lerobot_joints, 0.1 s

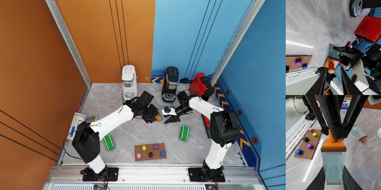R joints 16 108 78 -58 -53 -88, 298 -83 120, -20 77 -61, 97 25 1, 36. L joints -42 95 80 -38 21 -86, 282 -28 184, 17 -63 -76, 54 -58 61, 34. Camera -123 59 877, 64 1 -76, 1 -100 0
{"right_j1.pos": 15.9, "right_j2.pos": 107.9, "right_j3.pos": 78.1, "right_j4.pos": -57.6, "right_j5.pos": -52.6, "right_j6.pos": -87.8, "right_grip.pos": 38, "left_j1.pos": -42.2, "left_j2.pos": 94.8, "left_j3.pos": 79.9, "left_j4.pos": -38.1, "left_j5.pos": 20.5, "left_j6.pos": -86.2, "left_grip.pos": 36}

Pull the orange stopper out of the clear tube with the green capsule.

{"right_j1.pos": 15.9, "right_j2.pos": 107.9, "right_j3.pos": 78.1, "right_j4.pos": -57.6, "right_j5.pos": -52.5, "right_j6.pos": -87.8, "right_grip.pos": 0, "left_j1.pos": -42.3, "left_j2.pos": 95.8, "left_j3.pos": 79.5, "left_j4.pos": -37.9, "left_j5.pos": 20.4, "left_j6.pos": -86.3, "left_grip.pos": 35}
